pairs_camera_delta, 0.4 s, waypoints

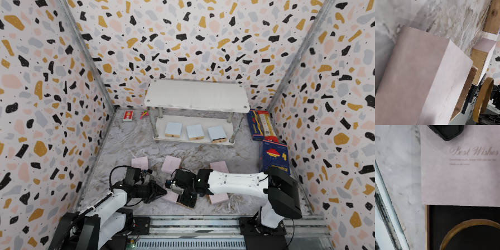R -14 340 753, -30 60 74, 31 -67 67, 4. L -112 330 792, 82 26 51, 52 -71 -47, 4. Camera 870, 2 -64 -77

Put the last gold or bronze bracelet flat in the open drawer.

R: position x=+5 y=+14 z=+16 rotation rx=-0.3 ry=+0.6 rz=+0.1 grip=-4 | L: position x=-13 y=+19 z=+11 rotation rx=-3.5 ry=-6.3 rz=+1.7 grip=+1
